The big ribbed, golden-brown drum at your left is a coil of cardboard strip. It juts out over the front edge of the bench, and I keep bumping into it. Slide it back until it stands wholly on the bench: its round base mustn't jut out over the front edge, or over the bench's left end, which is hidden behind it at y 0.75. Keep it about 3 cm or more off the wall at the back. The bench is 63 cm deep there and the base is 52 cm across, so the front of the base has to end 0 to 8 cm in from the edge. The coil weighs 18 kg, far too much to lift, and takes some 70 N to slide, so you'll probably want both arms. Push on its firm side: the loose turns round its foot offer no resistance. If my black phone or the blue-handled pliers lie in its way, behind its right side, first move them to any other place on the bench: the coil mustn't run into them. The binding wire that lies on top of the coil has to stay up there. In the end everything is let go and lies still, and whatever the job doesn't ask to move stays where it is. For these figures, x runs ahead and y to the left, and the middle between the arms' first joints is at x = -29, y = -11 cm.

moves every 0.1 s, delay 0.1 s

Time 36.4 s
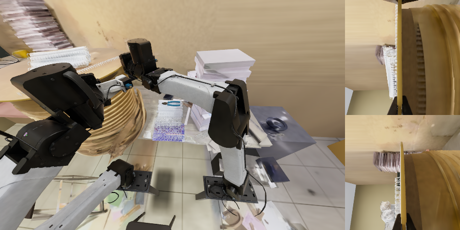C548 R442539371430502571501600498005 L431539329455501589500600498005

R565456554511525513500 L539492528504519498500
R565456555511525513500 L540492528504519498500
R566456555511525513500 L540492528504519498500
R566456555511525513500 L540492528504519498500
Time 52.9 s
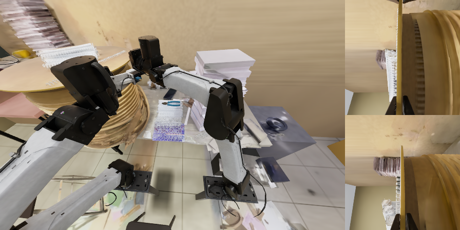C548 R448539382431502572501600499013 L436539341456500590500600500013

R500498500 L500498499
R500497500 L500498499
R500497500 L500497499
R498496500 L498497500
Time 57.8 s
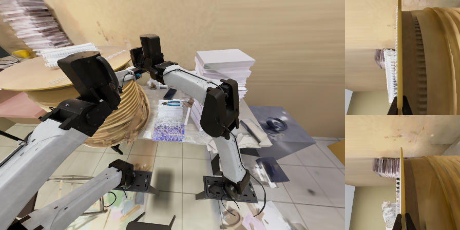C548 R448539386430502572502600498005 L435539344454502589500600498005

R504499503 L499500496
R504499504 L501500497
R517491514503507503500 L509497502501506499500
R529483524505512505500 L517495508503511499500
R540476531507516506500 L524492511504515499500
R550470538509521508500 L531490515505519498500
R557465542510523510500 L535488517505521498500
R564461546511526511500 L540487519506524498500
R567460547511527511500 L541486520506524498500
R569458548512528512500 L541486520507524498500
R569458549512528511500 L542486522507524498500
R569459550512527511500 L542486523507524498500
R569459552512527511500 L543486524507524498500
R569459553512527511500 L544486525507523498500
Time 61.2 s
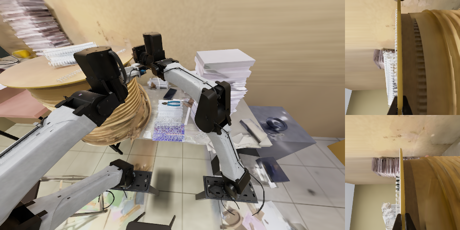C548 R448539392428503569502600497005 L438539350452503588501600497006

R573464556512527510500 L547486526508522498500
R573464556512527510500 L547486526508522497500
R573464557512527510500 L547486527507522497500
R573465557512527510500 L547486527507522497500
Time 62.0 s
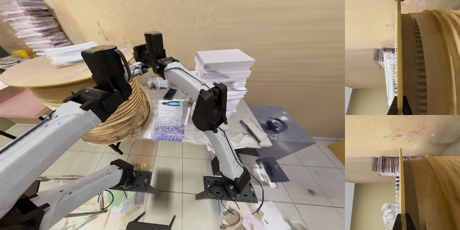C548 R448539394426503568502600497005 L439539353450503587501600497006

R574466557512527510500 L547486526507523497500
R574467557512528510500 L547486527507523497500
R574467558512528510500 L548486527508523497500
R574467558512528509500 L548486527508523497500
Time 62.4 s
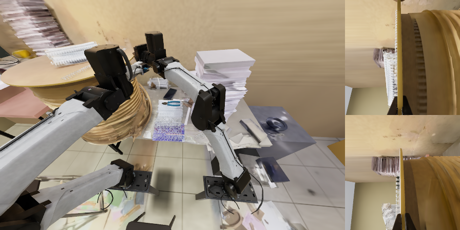C548 R448539396426503567502600498005 L439539354449503586501600497006

R574468558511528509500 L548485527508523497500
R574469558511528509500 L548486527508523497500
R574469558511528509500 L548486526508523497500
R574470558511528509500 L548486526508523497500
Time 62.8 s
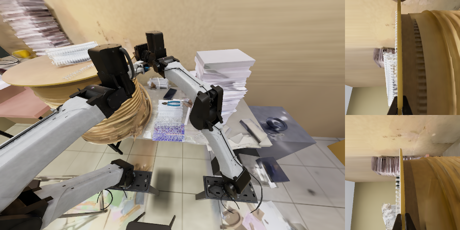C548 R448539397425503566502600497005 L440539355448503586501600497006

R559476547509522508500 L538489520506517498500
R544482536507515506500 L527492513505512498500
R532487527505510504500 L519494508504508499500
R520492518504505503500 L511496503502503500500
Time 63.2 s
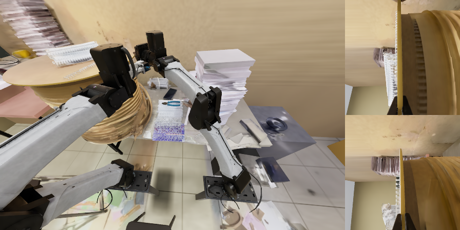C548 R448539398425503566502600497005 L440539356448503585501600497006

R512496511502501502500 L506498499502500500500
R505500505501498501500 L500499495501496501500
R505500505 L501499495501497501500
R506499506 L501500496
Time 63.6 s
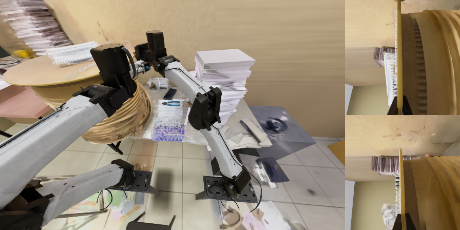C548 R448539398425503566502600497005 L440539356447503585501600497006

R507499507 L502502498
R507499507 L502503499
R507499507 L502503499
R507499507 L502503499
R507499506 L502503499
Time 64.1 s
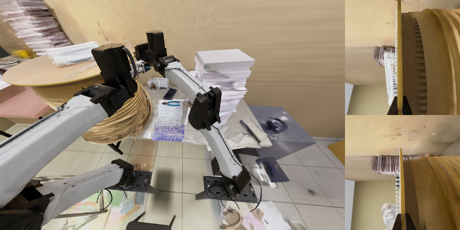C548 R448539398424503565502600497005 L440539356446502584500600498006

R506500506 L502503499
R506500505 L502503499
R505500505 L502503499
R505500505 L502503499
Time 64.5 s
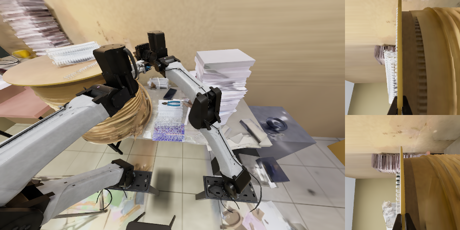C548 R448539398422502563501600498005 L440539356445501584500600498005

R505500505 L502503499
R505500505 L502503499
R505500505 L502503499
R505500505 L502503499
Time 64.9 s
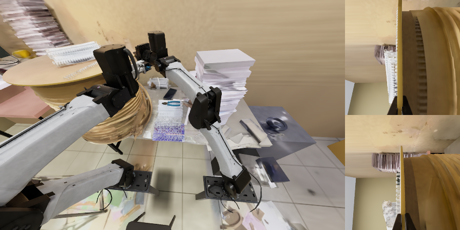C548 R448539398422502562501600498005 L440539356445501583500600499005

R505500504 L502503499
R505500504 L502503499
R504500504 L502503499
R505500504500503500500 L502503499
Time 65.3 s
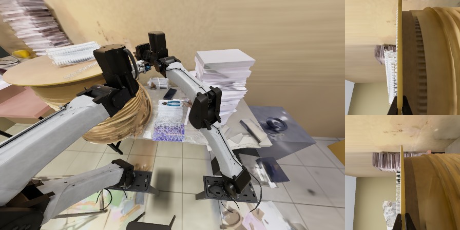C548 R448539398421502562501600498005 L440539356445501583500600499005

R505500504500503500500 L502503499
R505500504500503500500 L502503499
R505500504500504499500 L502503499
R505500504499504499500 L502503499
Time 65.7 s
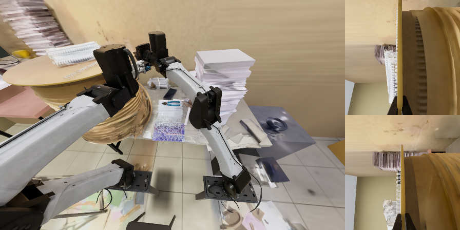C548 R448539398421501561500600499005 L440539356445501583500600499005

R505500504499504499500 L502503499
R505500504499504499517 L502503499498501500518
R505500504500504499517 L502503499498501500518
R502500501500502499512 L500502499498500501512
R484500486500495499500 L495497498
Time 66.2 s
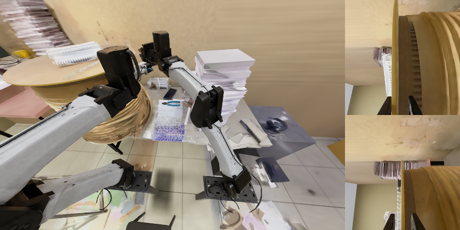C548 R456539405428501570500600499021 L442541356447503585500600497022

R471500476500491499500 L494495497
R471500476499490499500 L496495498
R484501483499493499518 L497495496501499500518
R498503494499496499518 L497495494501499500518
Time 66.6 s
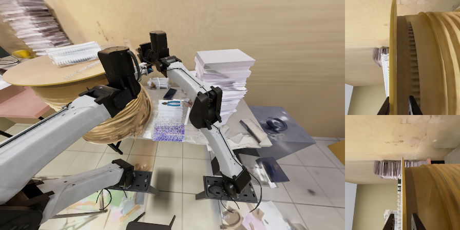C548 R450538400426501567500600499026 L442541356447503585500600496026

R505509495499501499515 L494495489501502500515
R509503489500505500506 L491495484502506500506
R510491482502508501500 L489496482502508500500
R509482479504510502500 L489498483501510501500
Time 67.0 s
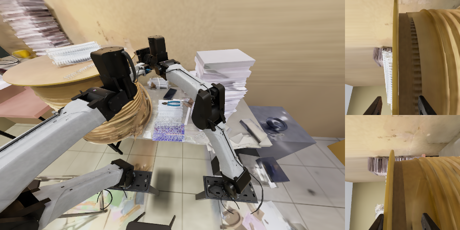C548 R450544397425506566503600495045 L440540353448502586501600498045

R504484479505511503500 L492500487500512501500
R504490482504512503500 L494503489499513502500
R504494485503513502500 L495504490499514502500
R506494487503514502500 L496504490499515502500
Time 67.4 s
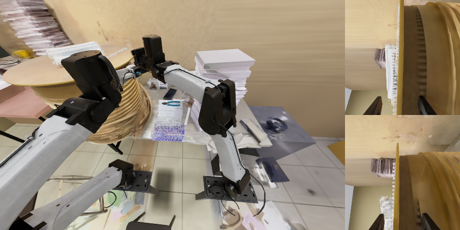C548 R449541389429504571502600497045 L435539347454501589502600500045

R507493493503511502494 L500503496498512502494
R509492499502508502494 L506503501498510502494
R511492504502506502487 L509502505498507502487
R511495506501505501487 L507503505498505502487
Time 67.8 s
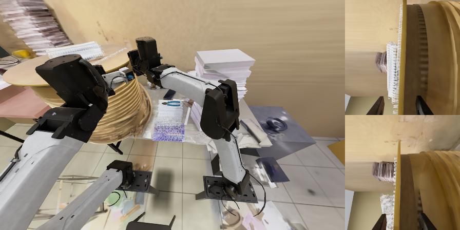C548 R447540385435502576502600499037 L431538343462500592502600501037

R510495505501504501487 L505501504499503502487
R509495504501503501487 L503499503500502501487
R507496503501502501487 L502499503500501501487
R504497502501501501489 L501499502500501501489
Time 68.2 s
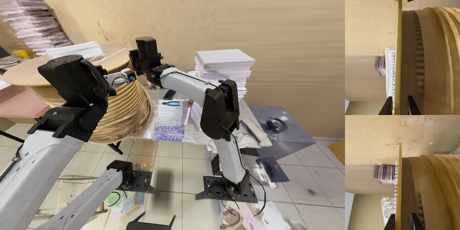C548 R448540385437502578501600499020 L433539344464501593501600500020

R503499502500501500491 L501498501501501501491
R502501502500500500494 L501499501500501500494
R501501501500500500495 L501501501499501500495
R501501501500500499495 L501501501500501499495
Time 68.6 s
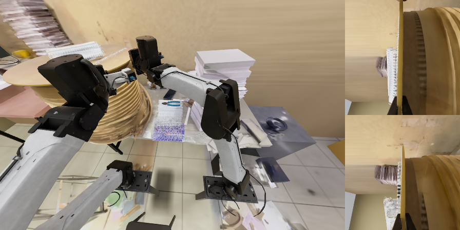C548 R449539385438501578500600500005 L433539344465500594499600500005

R501501501500500499495
R501501501500500499504 L501501501500501499504
hold
hold
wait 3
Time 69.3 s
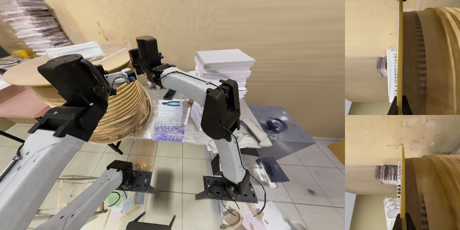C548 R449539385438501578500600499005 L433539344465500594499600500005

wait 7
R517491513503506502500 L509497504502506499500
R533482525505513505500 L518492506503511500500
R545475532507517507500 L525489509504515500500
R557468539508521509500 L531486513506519500500
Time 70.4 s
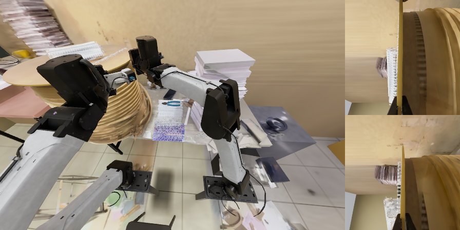C548 R449539385438501578500600499005 L433539344466500594499600500005

R565464543510524510500 L535484514506520500500
R573460547511527511500 L539482516507523500500
R575458547511528512500 L541482516508524500500
R578457548511529512500 L542481517508524500500
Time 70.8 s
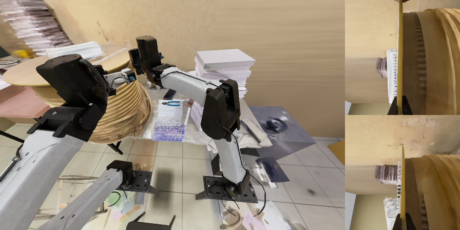C548 R449539385438501578500600499005 L433539344466500594499600500005

R578457550511529512500 L543481518508524500500
R578457551512528512500 L544481519508524500500
R579457552512528512500 L545481520508523500500
R579457553512528512500 L546481521508523499500
R579457555512528512500 L547481522508523499500
R580457556512528512500 L547481524508523499500
R580457557512528512500 L548481525508523499500
R580457558512528512500 L549481526508523500500
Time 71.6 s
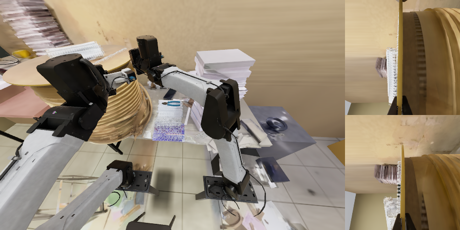C548 R449539385436501577500600499005 L433539344465500594500600499005

R581457560512529512500 L550481527508523500500
R581458560513529512500 L551482527509523500500
R581458561513530513500 L551482527509523500500
R581458560513530513500 L551482527509524500500
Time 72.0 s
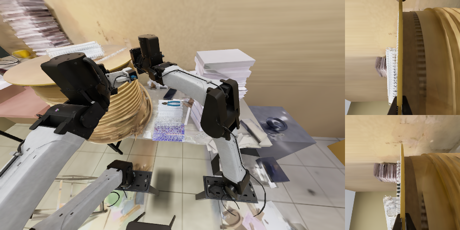C548 R449539386435502576501600498005 L433539345464501593500600499005

R582458561513530512500 L551482528509524500500
R582458562513531512500 L551481528509524500500
R582459562513531512500 L552482529508524500500
R582459562513531512500 L552482529508524499500
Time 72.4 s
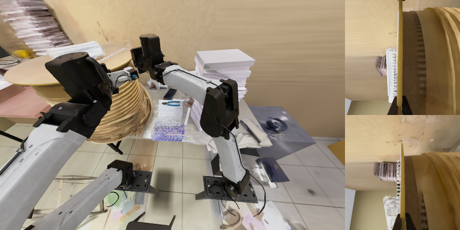C548 R449539387433502574501600498005 L434539346463501593500600499005

R582459562513531512500 L552482528509524499500
R582459562512532512500 L552482528509524499500
R582459562512532512500 L552482528509524500500
R582459562513532512500 L552482528508524500500
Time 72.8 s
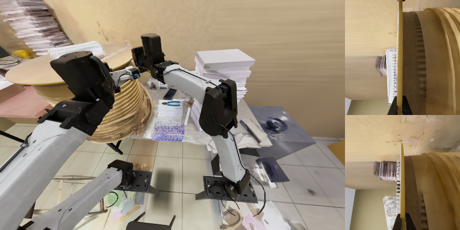C548 R449539389432502574501600498005 L435539347462501593500600499005

R583460562513532513500 L552482528508524499500
R583460561513532513500 L552482528508524499500
R583460562513532512500 L552482528509524499500
R583460562512532512500 L553482529509524499500
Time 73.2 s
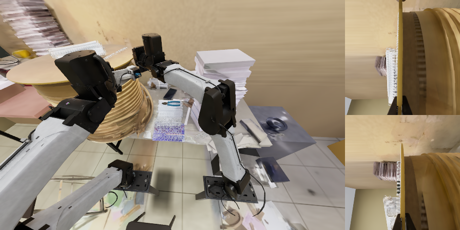C548 R450539390432502573501600498005 L436539348462501592500600499005

R583460563512532512500 L553482529509524499500
R583461563512532512500 L553482529508524499500
R583461562513532512500 L553482528508524499500
R583461561513532512500 L552482528509524499500
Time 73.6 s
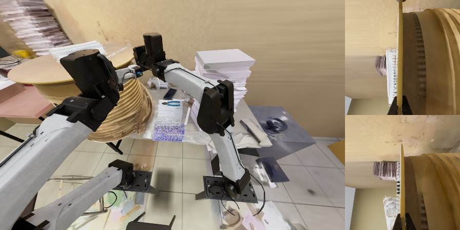C548 R450539392431502572501600498005 L437539350461501592500600499005

R583461561512532512500 L552482527509524499500
R583461562512532512500 L553482528509524499500
R584462563512532512500 L553482529509524499500
R583462562512532512500 L553482528509524499500
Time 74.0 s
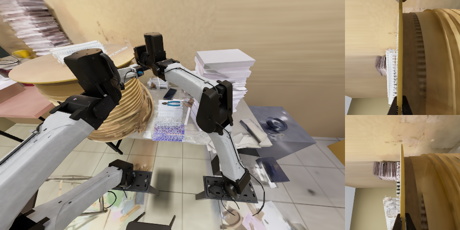C548 R450539393431502572501600498005 L437539351460501592500600499005

R583462562512532512500 L553482528509524499500
R584462562512532512500 L553482528508524499500
R584463562512532512500 L553482528508524499500
R584463562512532512500 L553482528508524499500
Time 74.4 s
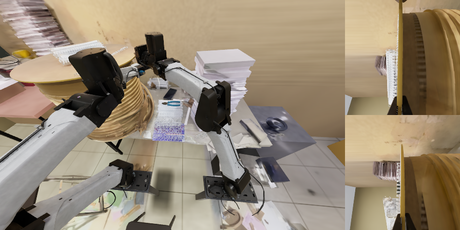C548 R451539395430502571501600498005 L438539352459501591500600499005

R584463562512532512500 L553482528509524499500
R584464562512532512500 L553482528509524499500
R584464562512532512500 L554482528509524499500
R584465562512533512500 L553482528508524499500
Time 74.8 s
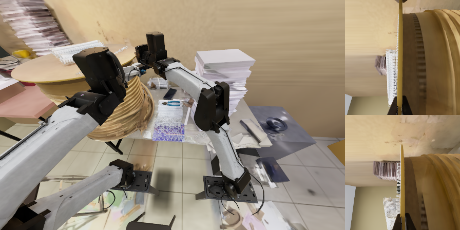C548 R451539396429502571501600498005 L439539354458501591500600499005

R584465563512533512500 L554482528508524499500
R584465563512532511500 L554482528509525499500
R584465563512532511500 L554482528509525499500
R584466563512532511500 L554482528509525499500
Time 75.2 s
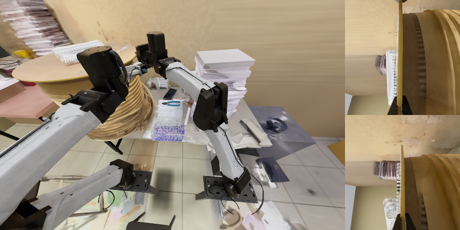C548 R451539397429502570501600498005 L439539355457501590500600499005

R584466563512533511500 L554482528508525499500
R585467563512533511500 L554482528508524499500
R567473552510526509500 L542486522507519499500
R548480540507519507500 L530489516506513500500
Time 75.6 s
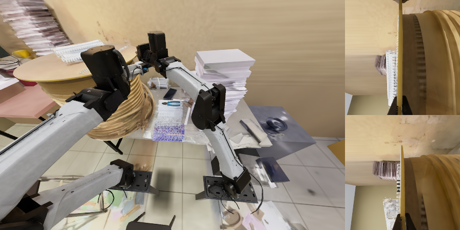C548 R451539399428502570501600498005 L440539356457501590500600499005

R534486530506514506500 L521492511504508500500
R520492522504508504500 L512495507503503501500
R511496515503504503500 L506497503502500501500
R502500508501500502500 L500499500501496501500
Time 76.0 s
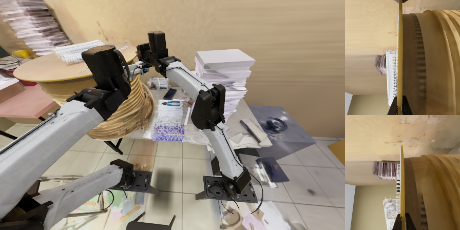C548 R451539399428502569501600498005 L440539356456501590500600499005

R503499508 L500499500501497501500
R504499509 L501499500501497501500
R504499509 L501499500501497501500
R504500509 L501499500501497501500
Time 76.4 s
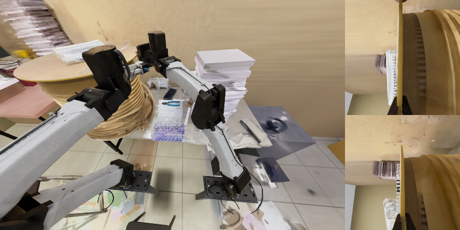C548 R451539399428502569501600498005 L440539356456501590500600499005

R504499509501501502500
R504500509
R504499509502501502500
R504499509502502503500
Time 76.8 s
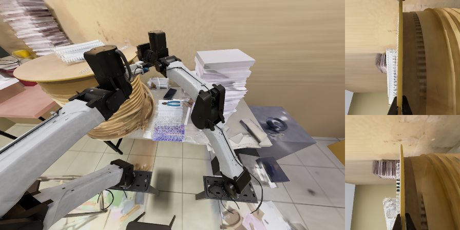C548 R451539399427503568502600498005 L440539356454500589500600499005

R504499509502503503500
R504499509502503503500
R504499509502503503500
R503499508502503503500
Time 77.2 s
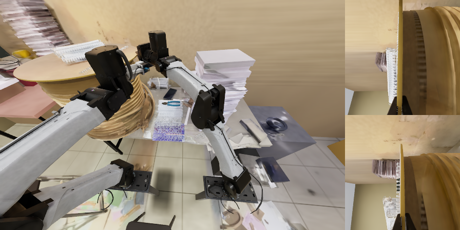C548 R451539399427503568502600498005 L440539356453500588499600499005

R503499508502503503500
R503499509502503503500
R504499509502503503517 L501500500500501500518
R503499508502503503517 L501500501500501500518
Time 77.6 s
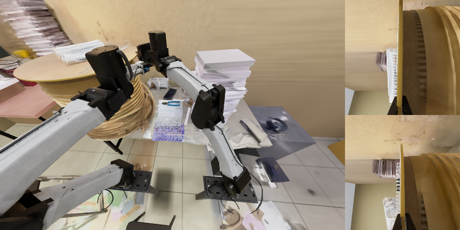C548 R451539399427502568501600498008 L440539357453500588499600500008

R502500506501503502512 L499500500499500501512
R491506496 L493495494
R483511490496496499500 L492495494
R481513489495495498500 L493495494
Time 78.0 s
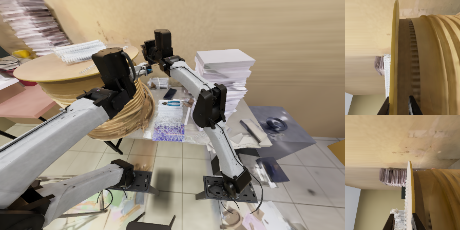C548 R457535405432496573497600504021 L443541359456501590499600499022

R488514489495496498518 L495497493500498501518
R496513491496498498518 L497500492499498501518
R500512485496501498515 L495501489499501501515
R503497475498504499506 L491503488498503501506
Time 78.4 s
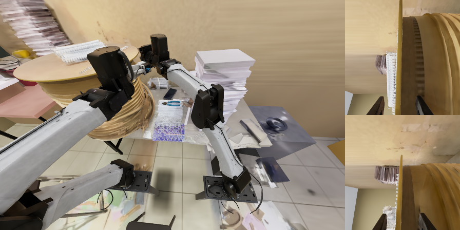C548 R453542403431500572499600500040 L442539357456500590500600500041

R504483467500506500500 L489504488498505501500
R502483467501508500500 L490505490498507501500
R502483471502510500500 L492508493497509501500
R505483475503512500500 L494509494496510501500
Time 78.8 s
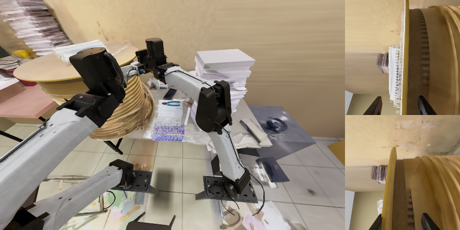C548 R451544396433503574501600497045 L438537352457498590501600502045

R509482483503509500494 L498509499496508501494
R512482490503507500494 L504509502496507501494
R513483495503504500487 L506510505496505501487
R513485497502503500487 L504510505497503500487
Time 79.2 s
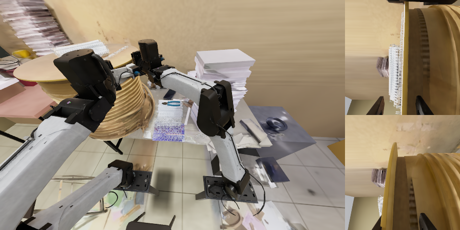C548 R449543391439502579501600498037 L436537350464499593500600501037

R512487496502502499487 L501509505497501500487
R512490497501502499487 L500508504497501500487
R510492497500502498487 L500506504498500500487
R506495498500501499489 L500504503499500500489
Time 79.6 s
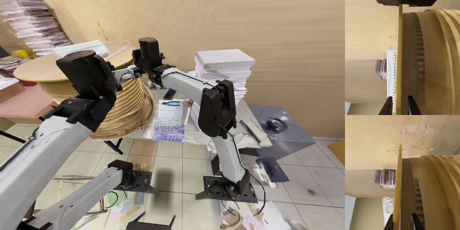C548 R451540390440500580500600500017 L436539350465500594500600500017

R503498499500500499491 L500503503499500500491
R501500501500500500494 L500503502499500500494
R500501501499500500495 L500505502498500500495
R500501500499500499495 L500504501499500500495
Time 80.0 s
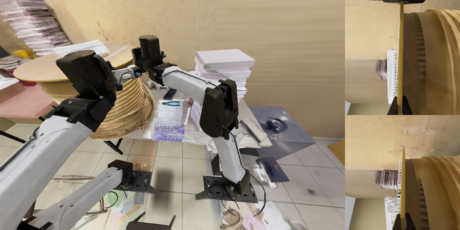C548 R452539389441500581500600500006 L436538351465500594500600500006

R500501500500500499495 L499504501
R500501500500500499504 L499503500499500499504
L500504501
L500504501
L499503500
L499503500
L500503500
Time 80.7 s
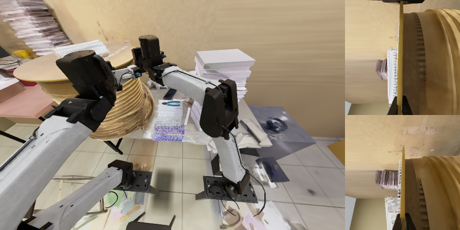C548 R452539389441500581500600500006 L436538351466500594499600500005

L500503500
L499503500
L499503500
L499503500
L499503500
L499502500
L499503500
R515492511503505502500 L508497503501505499500
R530483521505511505500 L517492505503511500500
R540477527507514506500 L524488508505514500500
R550470533508518508500 L530484510506517499500
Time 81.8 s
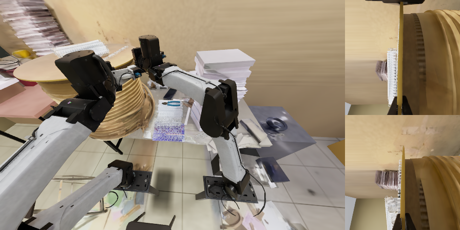C548 R452539389441500581500600500006 L436538351466500594499600500005

R557466536510520509500 L534482512507519499500
R564462539511523511500 L537479513508521499500
R566461540511523511500 L538479514509522499500
R569459541511524511500 L539478514509523499500
R569459542511524511500 L540478515509522499500
R569460543512524511500 L541478517509522499500
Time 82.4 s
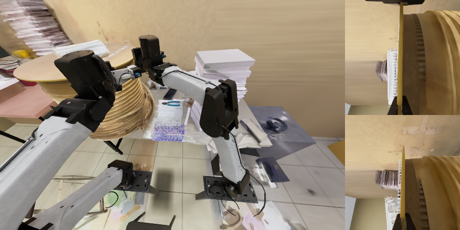C548 R452539390441500581500600500006 L436538351467500594500600500005

R569460545512523511500 L542478518509522499500
R570460546512523511500 L543478519509521499500
R570460547512523511500 L543478520509521499500
R570460548512523511500 L544478521509521499500
R571460550512523511500 L545478522509521499500
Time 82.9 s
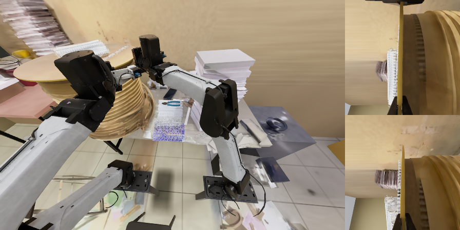C548 R452539390440501580500600499005 L436538351467500594500600500005

R571460551512524512500 L546478523509520499500
R571460552513524512500 L547478524509520499500
R572460553514524512500 L547478526509521499500
R572460555514524512500 L548478527509521499500
